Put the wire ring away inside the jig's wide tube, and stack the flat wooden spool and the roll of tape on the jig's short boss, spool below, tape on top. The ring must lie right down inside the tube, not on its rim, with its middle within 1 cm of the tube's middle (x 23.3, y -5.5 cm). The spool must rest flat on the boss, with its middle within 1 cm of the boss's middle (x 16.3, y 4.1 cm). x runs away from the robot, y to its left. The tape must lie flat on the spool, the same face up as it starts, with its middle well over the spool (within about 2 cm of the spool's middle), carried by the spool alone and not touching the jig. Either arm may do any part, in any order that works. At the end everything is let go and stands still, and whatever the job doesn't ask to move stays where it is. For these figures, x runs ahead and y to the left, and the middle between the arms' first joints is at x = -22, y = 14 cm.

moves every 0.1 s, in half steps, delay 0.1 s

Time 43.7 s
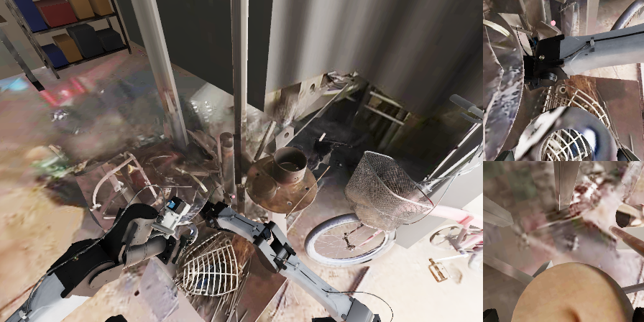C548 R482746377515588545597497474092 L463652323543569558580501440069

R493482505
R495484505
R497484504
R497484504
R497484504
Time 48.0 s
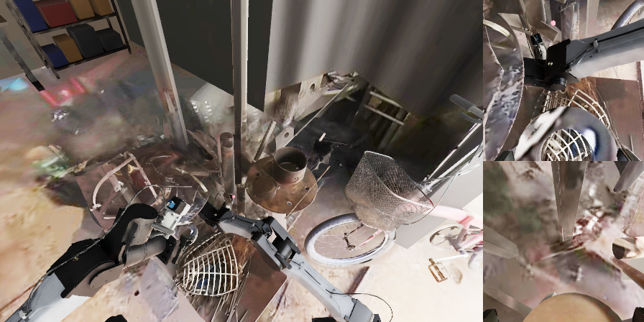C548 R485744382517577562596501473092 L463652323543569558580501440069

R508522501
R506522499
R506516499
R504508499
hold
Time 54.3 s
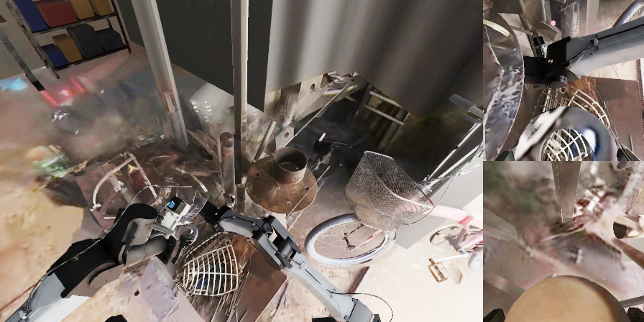C548 R485747378514584553596501473083 L463652323543569558580501440069

R491468523519494493490
R489464526522494495490
R489462526522496495490
R489462526518498498490
R491464523516500500490
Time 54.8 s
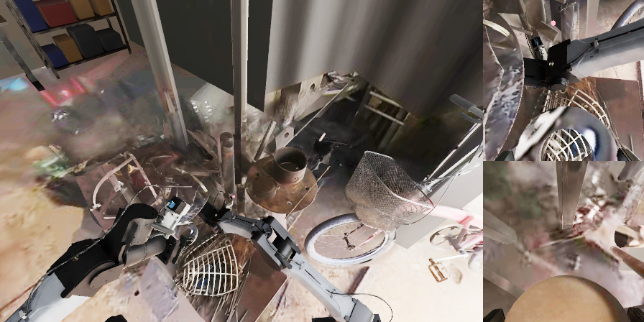C548 R484746379514581557597499477083 L463652323543569558580501440069

R491466521514500500490
R491466521514502500490
R490466519514502502490
R490466519514502502490
R490468517512502502490
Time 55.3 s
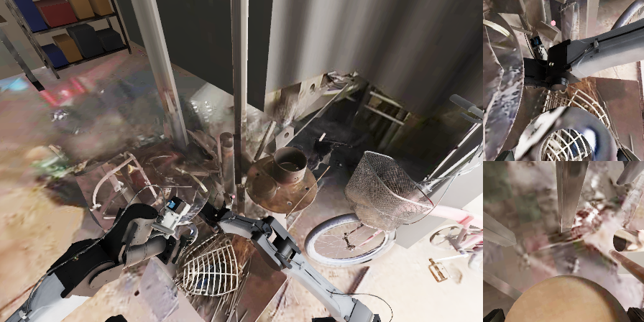C548 R484745380515579559598498478083 L463652323543569558580501440069

R491472511508502501490
R489474509506500503490
R487476508505500505490
R489480506
R489482506
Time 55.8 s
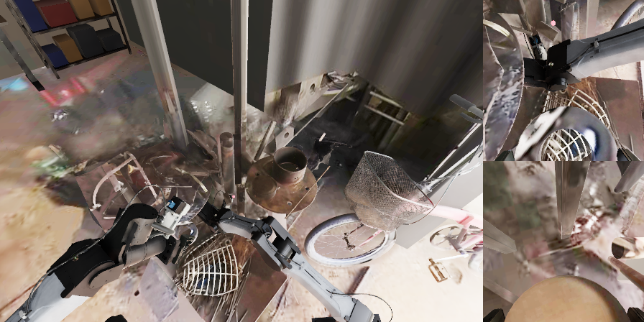C548 R485744381516577561597498477083 L463652323543569558580501440069

R491482505
R493486505
R494492503
hold
hold
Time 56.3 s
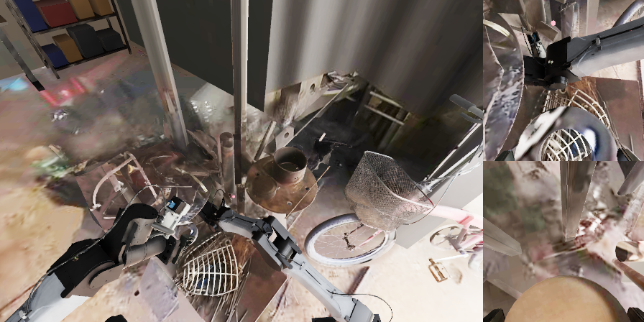C548 R483741382514577563597500477083 L463652323543569558580501440069

R502504498
R500504498
R500504498
R500504498
R500504498
R500504498
R502504498
R502504498
R500500500502498498490
R500498502504498497490
R499490506509498495490
R499482508515496492490
R501478510521496489490
R509476509522496485490
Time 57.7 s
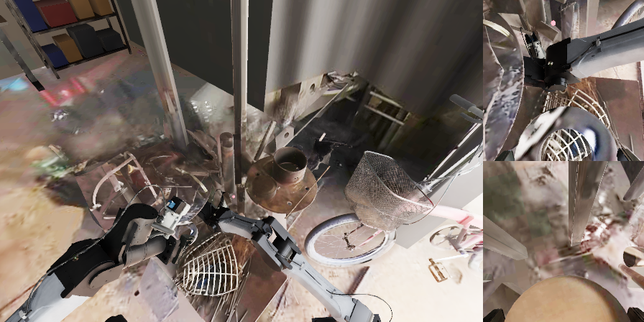C548 R481740384512574567598503479083 L463652323543569558580501440069

R521484509522498483490
R528490510522498483490
R532494510518498484490
R533494508516498482490
R527492503516496482490
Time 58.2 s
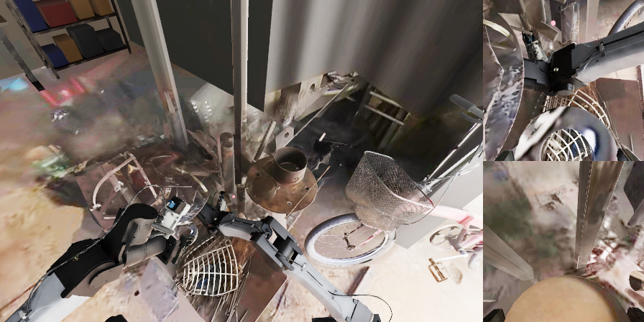C548 R480736387510563577598505483083 L463652323543569558580501440069

R522490499516494482490
R513488488515492480490
R507488479513490478490
R503486473513490478490
R504484471513492478490
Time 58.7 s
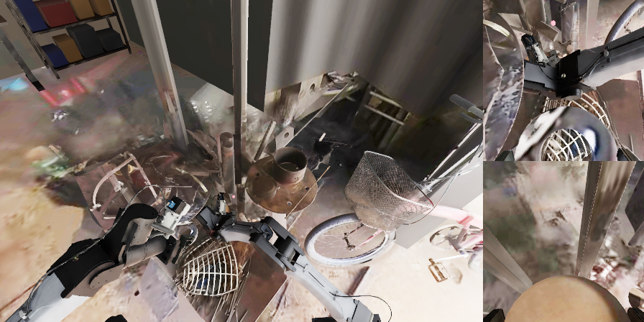C548 R479733386508553584599502489083 L463652323543569558580501440069

R507484475514496480490
R509484477514498482490
R513484476512502484490
R515486476512502484490
R515482478512504486490
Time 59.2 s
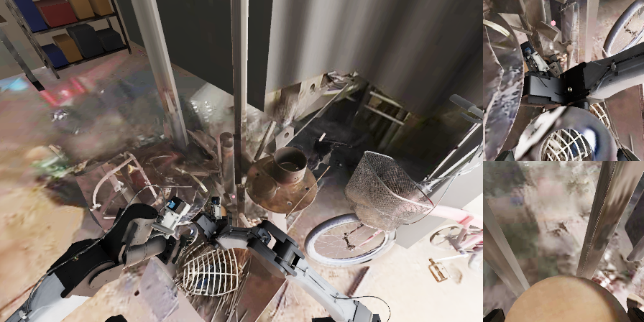C548 R476729382506545589600497494083 L463652323543569558580501440069

R515482478512506486490
R517484478513508488490
R519484477515508490490
R521484479513510490490
R525484479513512490490
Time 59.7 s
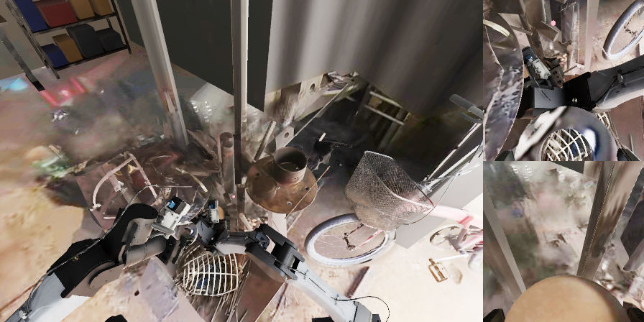C548 R474725378508538592600495493083 L463652323543569558580501440069

R525482479513512492490
R527482476513514494490
R529482476516514496490
R531482476516516498490
R533484475514516498490
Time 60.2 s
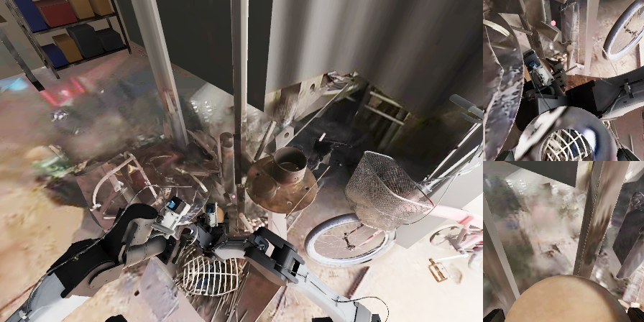C548 R475720374513530595599494489083 L463652323543569558580501440069

R533484477514518500490
R533484477514518500490
R533486477514516500490
R535488475512516500490
R533488475512514498490
